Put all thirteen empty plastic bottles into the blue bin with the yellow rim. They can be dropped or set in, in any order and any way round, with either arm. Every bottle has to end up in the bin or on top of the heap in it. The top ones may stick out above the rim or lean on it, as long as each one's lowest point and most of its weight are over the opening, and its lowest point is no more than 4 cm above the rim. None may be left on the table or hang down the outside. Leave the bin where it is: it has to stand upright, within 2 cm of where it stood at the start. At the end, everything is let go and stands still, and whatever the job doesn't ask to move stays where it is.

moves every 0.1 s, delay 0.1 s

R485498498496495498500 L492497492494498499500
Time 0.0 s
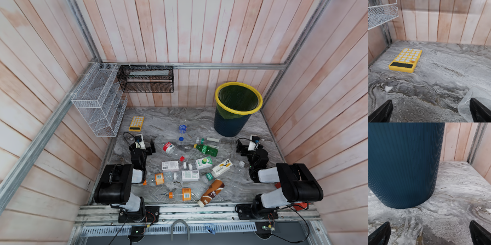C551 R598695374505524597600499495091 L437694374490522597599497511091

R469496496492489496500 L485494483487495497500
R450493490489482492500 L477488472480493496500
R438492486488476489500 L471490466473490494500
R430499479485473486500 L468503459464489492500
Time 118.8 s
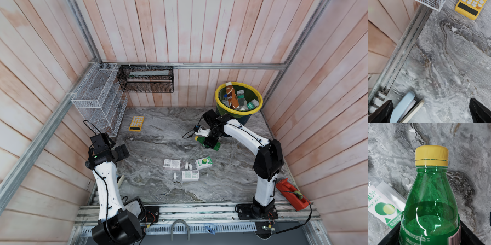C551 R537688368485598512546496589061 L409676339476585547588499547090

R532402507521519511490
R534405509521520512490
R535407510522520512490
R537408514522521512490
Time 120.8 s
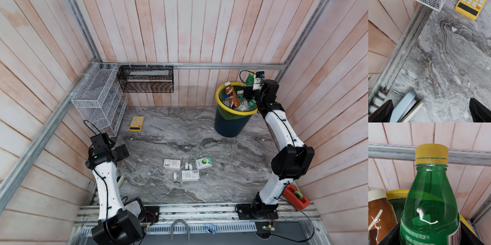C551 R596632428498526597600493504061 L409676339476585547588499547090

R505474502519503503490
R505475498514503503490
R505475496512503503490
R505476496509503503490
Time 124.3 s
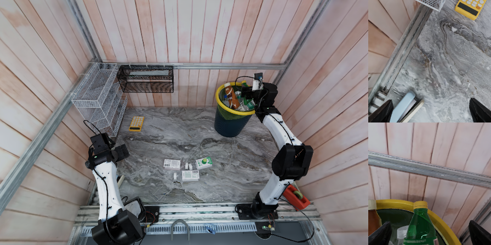C551 R596625428500509600598478502090 L409676339476585547588499547090

R474474433492491489500
R461502437484486483500
R454527441477483479500
R450547444472480476500
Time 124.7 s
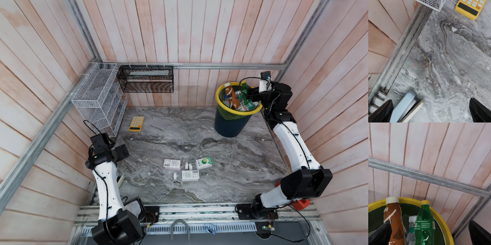C551 R590611407494510599595470508090 L409676339476585547588499547090

R449555443470478474500
R450557441471477473500
R450558438471475473500
R453559438472474473500
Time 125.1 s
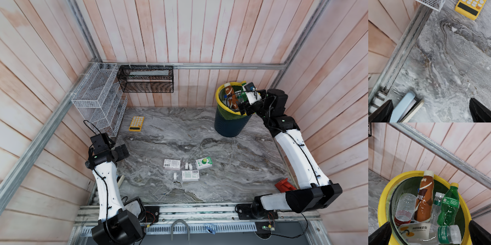C551 R574622391480535591582455536090 L409676339476585547588499547090

R456561439472474472500
R459564442472474472500
R462565444473473472500
R466568449473474472500
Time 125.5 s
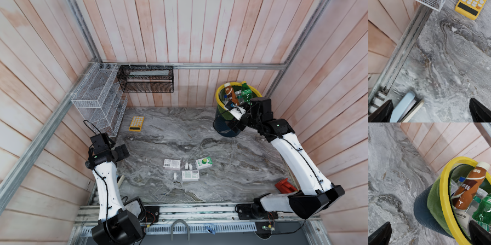C551 R557638375468562572556451567090 L409676339476585547588499547090

R468572454473474472500
R470575457472474471500
R472575458472474471500
R474572458473474472500
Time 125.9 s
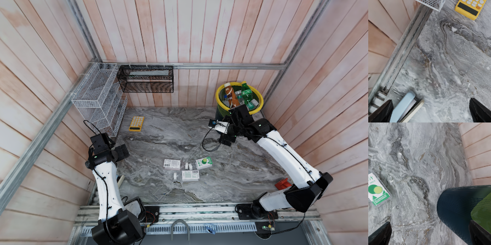C551 R543660361472586543520462590090 L409676339476585547588499547090

R476568459474474473500
R478560460476474474500
R479555462477475475500
R484547465479478477500
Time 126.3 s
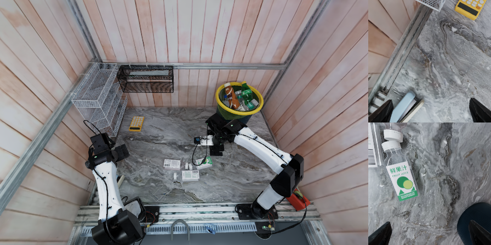C551 R534679353485597519493480598090 L409676339476585547588499547090

R489541467481480479500
R499525474486487484500
R506511480490491489500
R510502485493495492500
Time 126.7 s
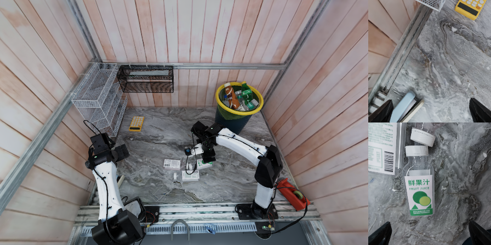C551 R527691347497600505475495597090 L409676339476585547588499547090

R510500487494496493500
R510500487494497493500
R510501486493497493500
R509502487494497494500
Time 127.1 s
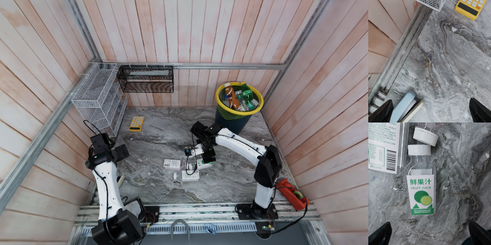C551 R527691347498600504474496596090 L409676339476585547588499547090

R508504488494498494500
R507504490495498495500
R505503494497499497500
R502500497
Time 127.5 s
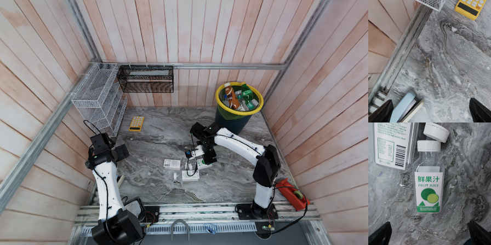C551 R529691344502600500471501596090 L409676339476585547588499547090

hold
hold
hold
hold
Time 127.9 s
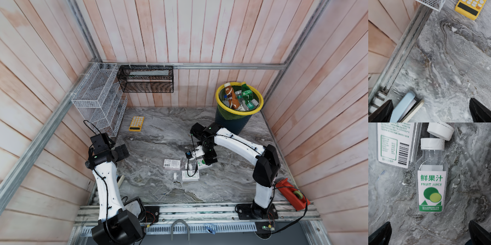C551 R529691344503600499471502596090 L409676339476585547588499547090

R500516500500501501500
R500532500500502501500
R501546499
R498549501
R495542505502502503500
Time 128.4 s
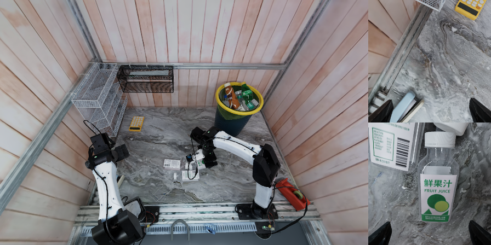C551 R531700342505600497471505596090 L409676339476585547588499547090

R493538507503502503500
R494531506502502503500
R496526504502502502500
R497520503
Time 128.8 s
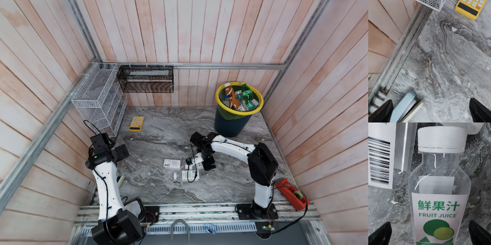C551 R530710343504600498471503596090 L409676339476585547588499547090

R498516502
R499513501500502501460
R501511500500502500460
R502510498499502500460
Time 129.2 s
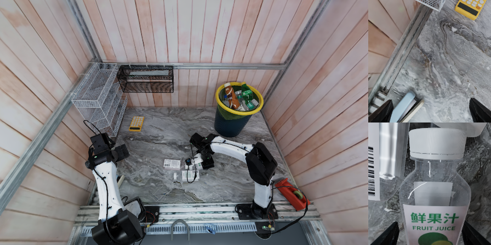C551 R529713344503600499471501596065 L409676339476585547588499547090

R502509498499502499460
R502509498499502499460
R502508498499502499460
R502497498
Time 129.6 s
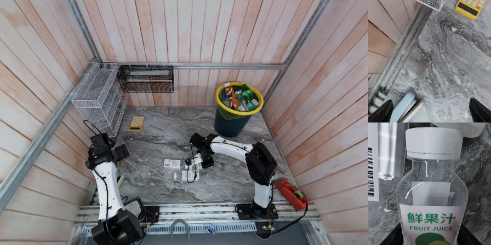C551 R529713344502600499471501596058 L409676339476585547588499547090

R502486498
R502464498
R501443499
R504422508504508506490
R512412512508515512490
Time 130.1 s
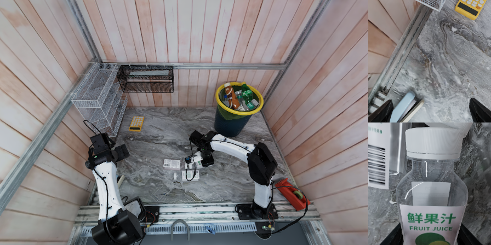C551 R528706345503600499472502596057 L409676339476585547588499547090

R522406516511523517490
R527400522514528521490
R527400528516531523490
R525403529516531524490
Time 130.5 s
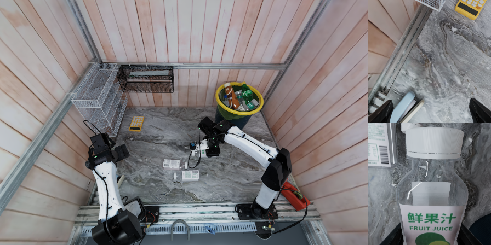C551 R533681351490599511493488599057 L409676339476585547588499547090

R525406530516531525490
R525407531517531525490
R527407532518531526490
R528405533519530527490
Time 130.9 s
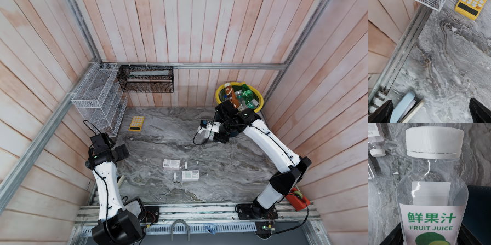C551 R541657363476592532528475593057 L409676339476585547588499547090

R531406536520530528490
R532406538521530528490
R533414545521530528490
R533424552521529528490
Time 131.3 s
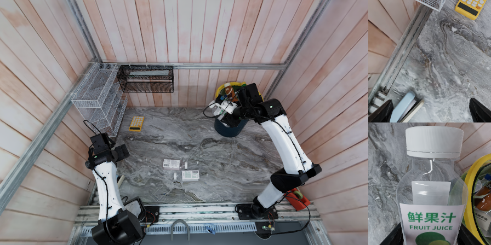C551 R551631375470576557561470573057 L409676339476585547588499547090

R537438563521528528490
R539442571524528529490
R542449576527528530490
R543452579530528531490
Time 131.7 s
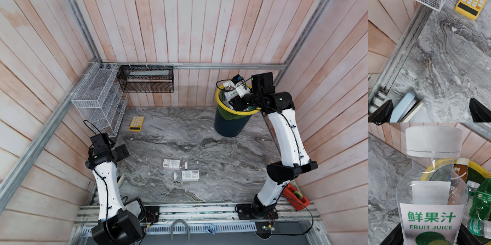C551 R563621393476563574586478547057 L409676339476585547588499547090

R543464575531526530490
R543473572531525529490
R533476556527518521490
R526467541525512514490
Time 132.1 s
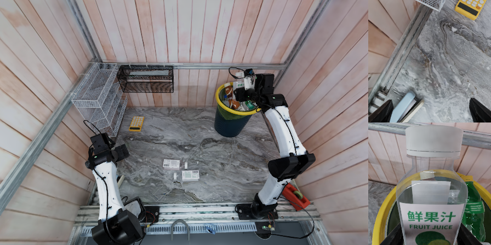C551 R576627414485549586598496520057 L409676339476585547588499547090

R516455524523507508490
R511452512521505505490
R508455506517503503490
R508461503515503503490
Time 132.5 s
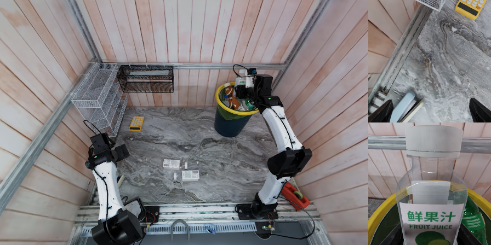C551 R579627421487540591599501513057 L409676339476585547588499547090

R508462502514503502490
R508462502514503502490
R508465501512503502490
R507469499510502501490
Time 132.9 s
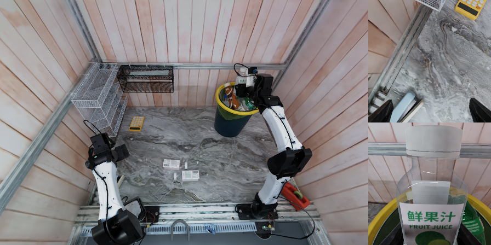C551 R580625423488536592599502512057 L409676339476585547588499547090

R505474498508501501490
R502477496507500500490
R500480495505500500490
R500484495504500500490
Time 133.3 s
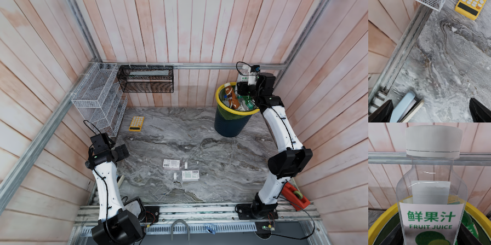C551 R581621423489531594599502511057 L409676339476585547588499547090

R500489496
R499497498
R499503500
R499506501
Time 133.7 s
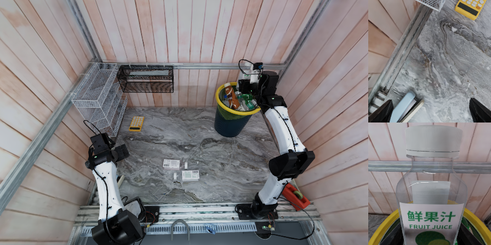C551 R582616422489527596599502511057 L409676339476585547588499547090

R499506501
R499506501
R499506501
R500506501
R500506502
R500506501
R499506501
R500519505497500499490
R500533509495500499490
R500542512495501499490
R499542512495501499490
R499529511
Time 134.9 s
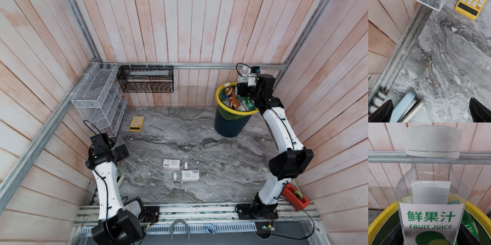C551 R582625423490533594599502510057 L409676339476585547588499547090

R500519510
R500512508501500500534
R500511506500500500534
R500506500500500500529
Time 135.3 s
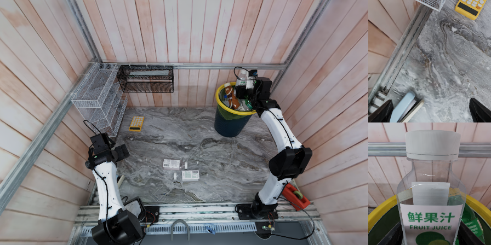C551 R582629424491533594600501509075 L409676339476585547588499547090

R500504494
R502490476
R504472458
R492469443497495497500
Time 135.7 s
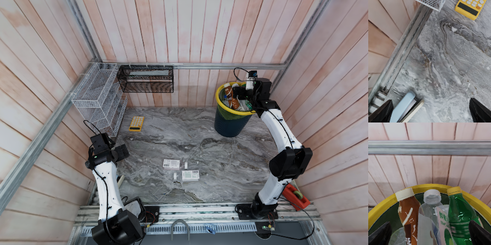C551 R582629423491534594600501509090 L409676339476585547588499547090

R479477437494490493500
R461504438487485489500
R445531444481480485500
R438551447477477483500
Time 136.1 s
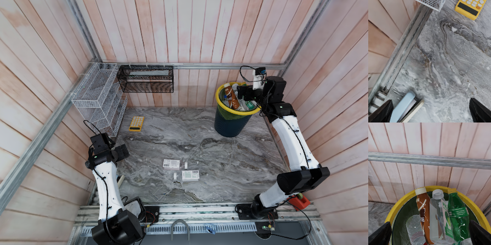C551 R576613404485531594598496517090 L409676339476585547588499547090

R438559447475476481500
R440561446476476480500
R440559445478475480500
R443563446479475480500
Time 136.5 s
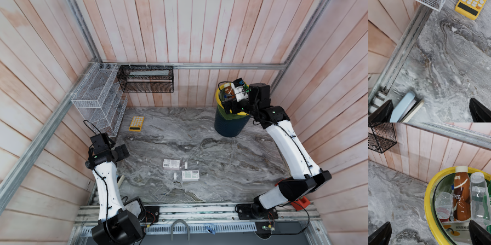C551 R554625389469550580589487543090 L409676339476585547588499547090

R446566448480476480500
R448571451480476479500
R448574454480476479500
R448580458480477478500
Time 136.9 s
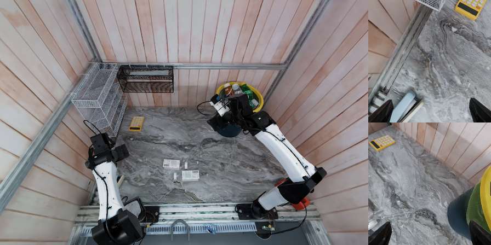C551 R535638373459566563572482567090 L409676339476585547588499547090

R447586459479477477500
R448587458479476477500
R450584457480476477500
R453578457481476478500
